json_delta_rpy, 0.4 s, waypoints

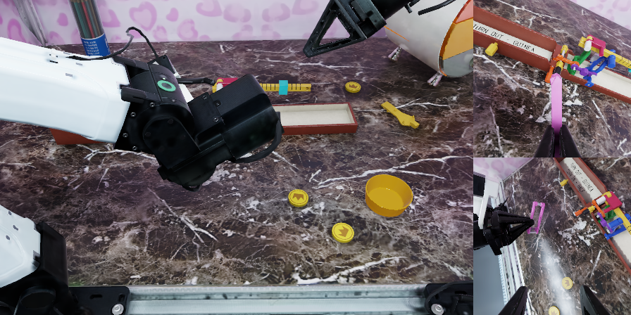R 270 -60 255, -4 74 -67, 84 -34 -43, 47. L 210 110 145, 81 7 -58, 28 -92 29, 7. Camera -219 45 540, 70 1 -72, 0 -100 -2

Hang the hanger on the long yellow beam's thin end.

{"right": {"position": {"x": 0.0, "y": 0.0, "z": 0.1}}, "left": {"position": {"x": 21.3, "y": -79.8, "z": 41.4}, "rotation": {"roll": 3.6, "pitch": -18.7, "yaw": -13.5}, "grip": 0.01}}
